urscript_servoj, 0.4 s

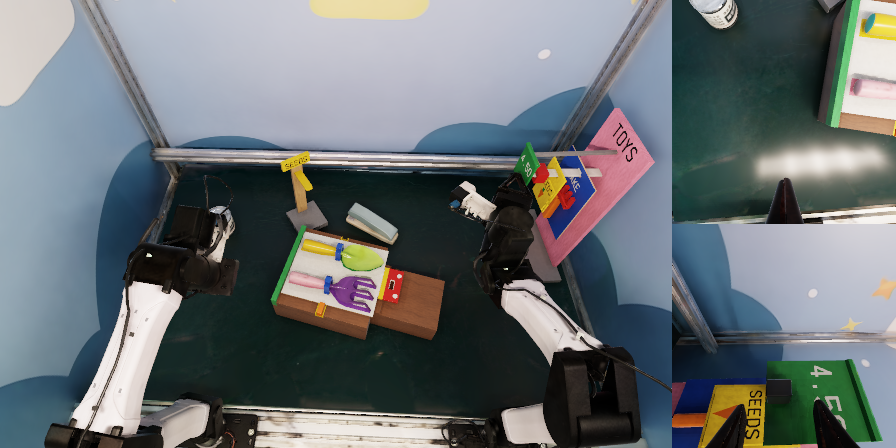R joints 7 84 52 33 29 -91, 461 -329 299, 93 -37 0, 0 1 100, 45. L joints -6 70 79 -76 0 -2, 251 274 236, 38 -3 -93, -9 -100 -1, 0. Camera -100 17 963, 56 4 -83, 4 -100 -1
servoj([0.1236, 1.4711, 0.9053, 0.5763, 0.5046, -1.5915]) # right
rq_move(138) # right
servoj([-0.1053, 1.2162, 1.3707, -1.3267, -0.0078, -0.0331]) # left
rq_move(255) # left

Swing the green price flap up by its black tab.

servoj([0.0917, 1.5431, 0.9660, 0.5861, 0.4479, -1.5791]) # right
rq_move(140) # right
